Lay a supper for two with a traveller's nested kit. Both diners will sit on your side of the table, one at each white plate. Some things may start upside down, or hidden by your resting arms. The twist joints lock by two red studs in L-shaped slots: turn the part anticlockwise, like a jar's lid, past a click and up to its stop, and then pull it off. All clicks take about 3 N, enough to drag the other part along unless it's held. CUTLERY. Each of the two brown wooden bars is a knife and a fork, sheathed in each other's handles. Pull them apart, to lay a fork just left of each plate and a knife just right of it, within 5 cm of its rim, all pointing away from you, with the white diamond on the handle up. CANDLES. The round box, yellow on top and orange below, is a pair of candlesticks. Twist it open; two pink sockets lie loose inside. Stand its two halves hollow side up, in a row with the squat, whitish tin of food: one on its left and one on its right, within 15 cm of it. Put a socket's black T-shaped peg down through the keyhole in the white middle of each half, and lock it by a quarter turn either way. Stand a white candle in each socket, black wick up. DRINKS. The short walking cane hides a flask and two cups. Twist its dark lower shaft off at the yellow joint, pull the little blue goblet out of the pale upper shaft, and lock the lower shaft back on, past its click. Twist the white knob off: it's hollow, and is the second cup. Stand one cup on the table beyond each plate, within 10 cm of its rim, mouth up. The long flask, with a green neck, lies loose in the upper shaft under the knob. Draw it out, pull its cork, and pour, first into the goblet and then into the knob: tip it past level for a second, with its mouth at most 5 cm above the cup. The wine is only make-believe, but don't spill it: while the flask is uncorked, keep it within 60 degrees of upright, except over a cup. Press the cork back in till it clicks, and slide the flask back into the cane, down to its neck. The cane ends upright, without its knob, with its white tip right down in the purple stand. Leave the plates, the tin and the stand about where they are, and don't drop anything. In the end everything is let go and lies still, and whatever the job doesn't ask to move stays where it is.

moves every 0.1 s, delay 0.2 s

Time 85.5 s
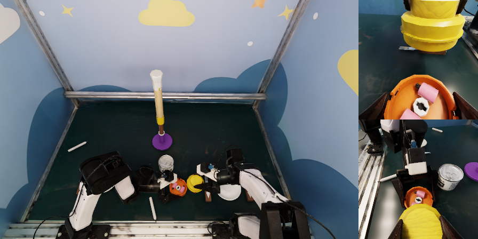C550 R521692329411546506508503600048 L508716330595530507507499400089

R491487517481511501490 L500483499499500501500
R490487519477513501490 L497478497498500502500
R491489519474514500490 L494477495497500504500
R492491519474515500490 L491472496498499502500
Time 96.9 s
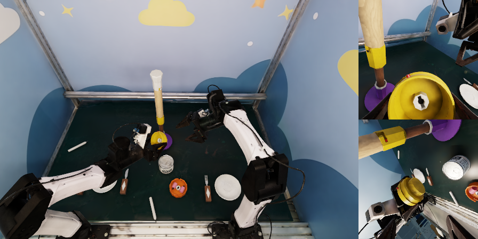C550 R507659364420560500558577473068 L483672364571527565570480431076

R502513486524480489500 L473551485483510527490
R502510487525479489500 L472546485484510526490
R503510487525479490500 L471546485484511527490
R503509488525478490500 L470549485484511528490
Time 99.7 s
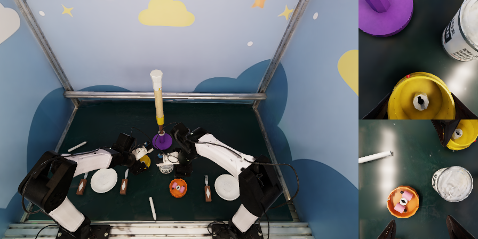C550 R501693339468595494482500598068 L462715360544585531555502417076

R504510495515474492500 L499502497
R503509495515474492500 L499502497
R503508496515474492500 L499502497
R503508495514474492500 L499502498
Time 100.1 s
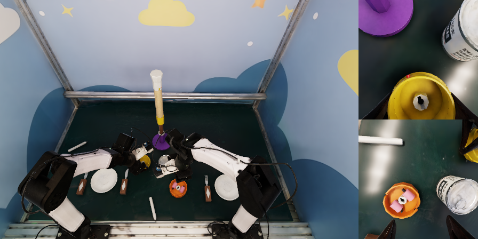C550 R500697336474596496459493591068 L462715360544584531555502417076

R503508495513474491500 L499502497
R503508495512474491500 L499501498
R503508496511476492500 L499502497
R505508497509481492500 L499502498
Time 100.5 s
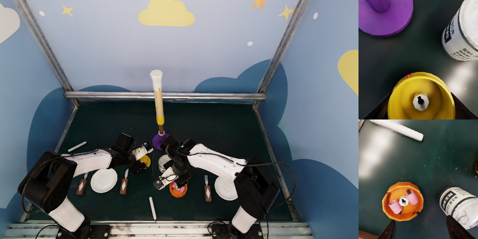C550 R499700332481598500434487574068 L462715360544584531555502417076

R506508498508484492500 L499502498
R505508499507485492500 L499501498
R505509498507485492500 L499501498
R506508499506489493500 L499501498
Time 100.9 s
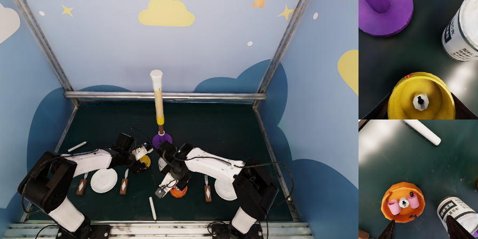C550 R498702331484599503421485559068 L462715360544584531555502417076

R507508498505491493500 L499501498
R507508499504491493500 L499502498
R506506499504493494500 L499501498
R507505500503496494500 L499501498
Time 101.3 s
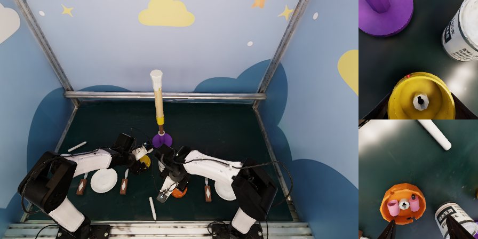C550 R498704329486599504414485549068 L462715360544584531555502417076

R507504501502498495500 L499501498
R507504501502499495500
R507504501502500495500
R507504501502500495500
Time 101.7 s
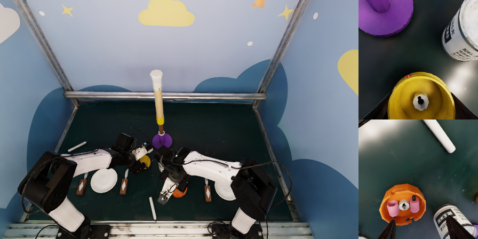C550 R498704329486599505412486546068 L462715360544584531555502417076

R507503501501500496500
R506502500501500497500
R505501499
R503501499
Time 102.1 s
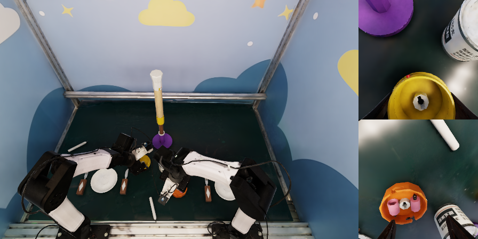C550 R499705330489599507412487546068 L462715360544584531555502417076

hold
hold
hold
R500500499499500500491
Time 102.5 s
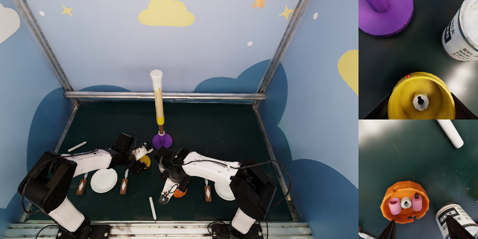C550 R499705330490599507412488546068 L462715360544584531555502417076

R500501499499500499491
R500504498498500499482
R500506498498500498482
R500507499498500498482
R500508498498500498482
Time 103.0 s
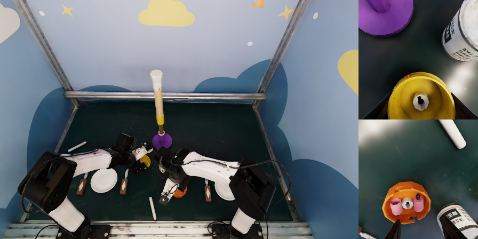C550 R500706329491599506412490546046 L462715360544584531555502417076

R500506499498500498482
R500505499498500499489
R499508500498500498500
R499510500497500497500
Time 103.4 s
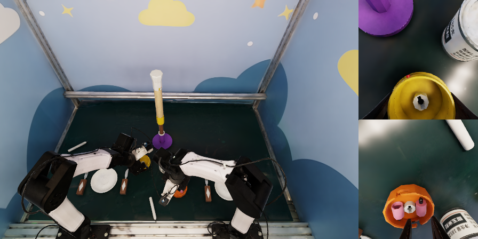C550 R500708329494600505411493546023 L462715360544584531555502417076

R499512500497500497500
R497507501
R495504502499500499500
R494504503
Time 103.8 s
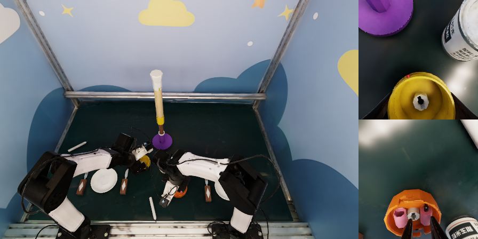C550 R501712328498600501411498546023 L462715360544584531555502417076

R493505504499500499500
R493505504
R495507504499500499500
R497507502
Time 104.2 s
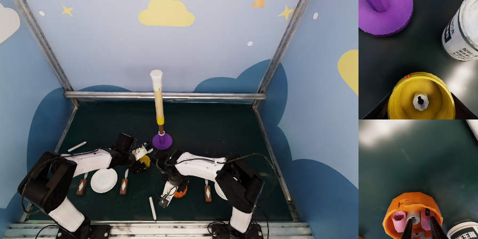C550 R500713328499600501411499545023 L462715360544584531555502417076

R499506501
R501506500
R501505500
R501505499
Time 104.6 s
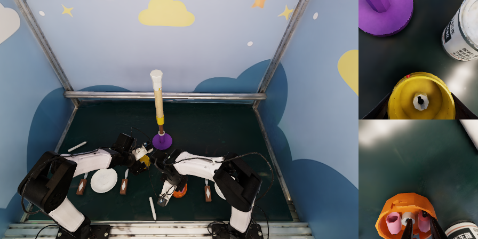C550 R499714329499600501411498545023 L462715360544584531555502417076

R501505500
R501505499
R501505500
R501505499
R501505499
R501505500
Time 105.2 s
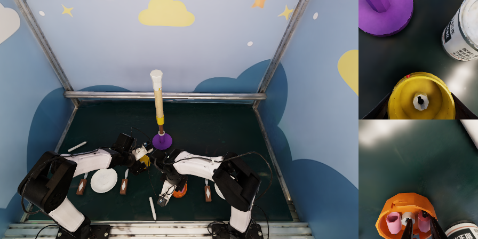C550 R499714329499600501411499545023 L462715360544584531555502417076

R501505499
R501505499
R500505500499501499494
R499506501499500499494
R500505500
R501505499
R501505499
R501505499
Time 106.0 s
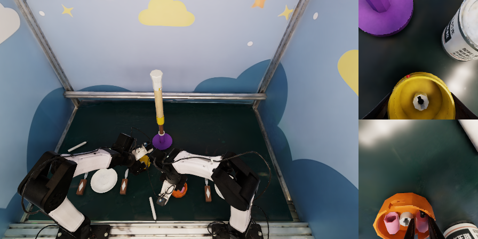C550 R499714330500600500411499545018 L462715360544584531555502417076

R501505499
R500502499
R500502499
R500502499
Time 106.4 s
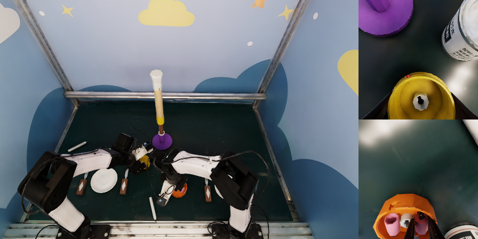C550 R499715329501600500411500545018 L462715360544584531555502417076

R500502499
R500502499
R500502499
R500502499
R500502499
R500502499
R500502499
R500502499499501500495
R500502499499501500495
R500502499499501500495
R500502499499501500506
R500502499
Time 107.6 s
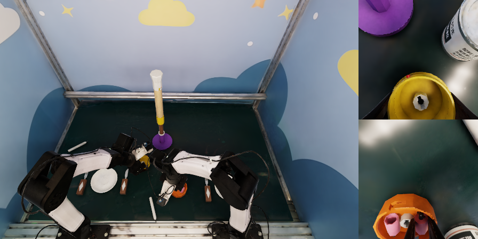C550 R499715329501600500411500545017 L462715360544584531555501417076

R500502499
R500502499
R500502499
R500502499
R500502499
R500502499
R500502499
R500502499
R500502499
R500502499
R500502499
R500502499
R500502499
R500502499 L500500500500500500523
R500502499 L500500500500500500523
R500502499 L501499502501500500516
R500502499 L506492513506500497500
R500502499 L508490516507500497500
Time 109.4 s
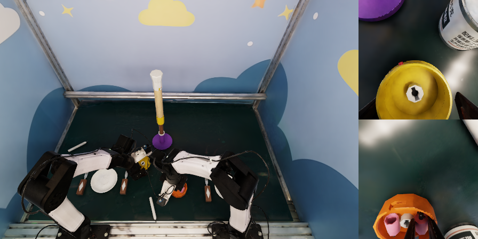C550 R499715329501600500411500545017 L460718355541588525556497417098

R500502499 L508490516508500497500
R500496499501501502500 L507490515507500497500
R500490499502501504500 L505490512506501498500
R500477499504500508500 L503490508504501498500
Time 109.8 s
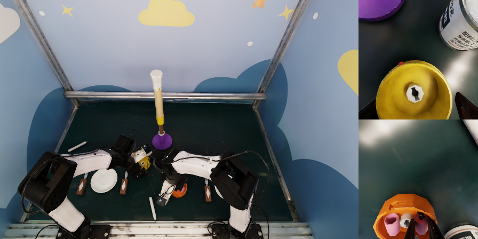C550 R499715329501600500411500545017 L460718356542587526556498417098

R500464498506500511500 L500490504
R501457496503507512500 L498490501
R498453496501514514500 L498488499501501500500
R499460496495519510500 L497487497
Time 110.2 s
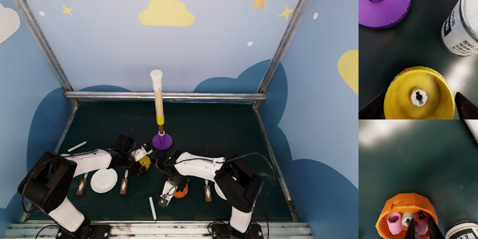C550 R500711328496600503411495545017 L461717358542586528556500417098

R500468496490522505500 L496486495500501500500
R498469502487525503500 L495483494
R493468507487526502500 L494482494
R493472506487527501500 L494481493
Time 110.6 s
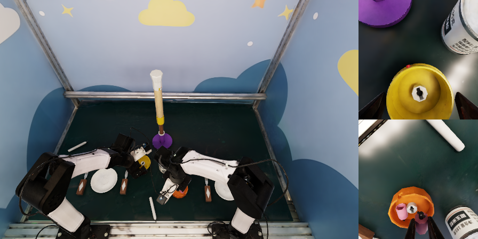C550 R500704327492600497420495560016 L460715357542586528557499418098

R494475504487527500500 L493480493
R496476502487528500500 L495480493
R496477502487528499500 L497479493
R496477502487529499500 L499478492501503499500
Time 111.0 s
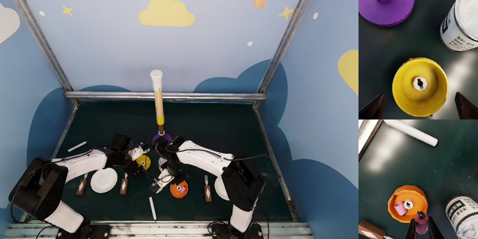C550 R497700331492599487437505578016 L457711356542586529558500418098

R495478501487529499500 L499477491501503498500
R495479500488529499500 L498477491501504498500
R495479500488529499500 L497477491502504497500
R495480501488529498500 L497477491502504497500
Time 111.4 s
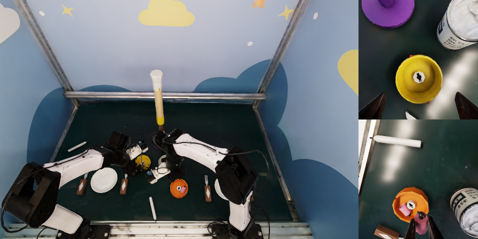C550 R496699332492597478460517590016 L457707355542586529557500418098

R494480501489529498500 L497477490502504497500
R494481501489530498500 L498478489501504497500
R495481500489530498500 L497479489501504498500
R495481500489530498500 L498478490502504498500
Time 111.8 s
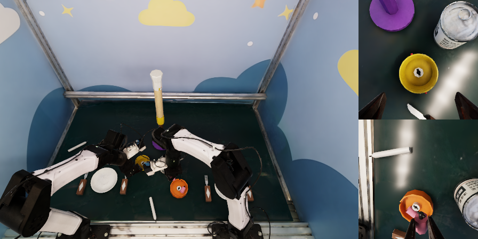C550 R495698333490595471485527595016 L455702354544584531557501418098

R494482501489530498500 L498477490502504498500
R494482501489529498500 L498476490503504497500
R493482501489529498500 L499476490503504497500
R493481502489529498500 L499476490503504498500
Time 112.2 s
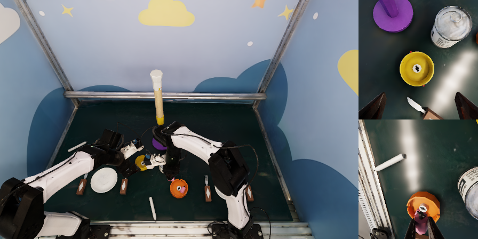C550 R494698334487593465512537592016 L454697352545583532556501417098

R493481502489530498500 L500476490503504499500
R493480502488530498500 L501477491504503500500
R494480502488529497500 L502477490504503500500
R493480503488529497500 L503478491505502502500
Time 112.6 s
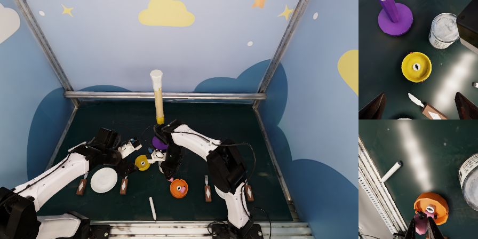C550 R494698334482590460538544582016 L453691351546582534556503417098

R493479503488529497500 L505479492506502503500
R493479503488529497500 L508481492506501504500
R493478504488529497500 L510484491506500504500
R493478505488529497500 L512486491505499503500
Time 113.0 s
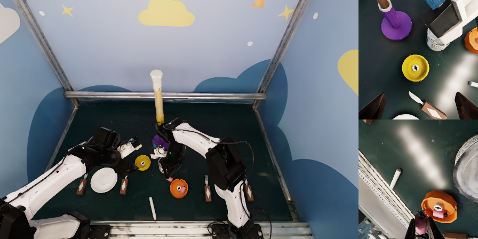C550 R493697335477587455560549564016 L455687349545581537553509416098

R493477506488529497500 L512488491505498502500
R493477506487529497500 L512488491504497500500
R493476507487528498500 L513488490504496499500
R492476507487528498500 L512486490503496497500
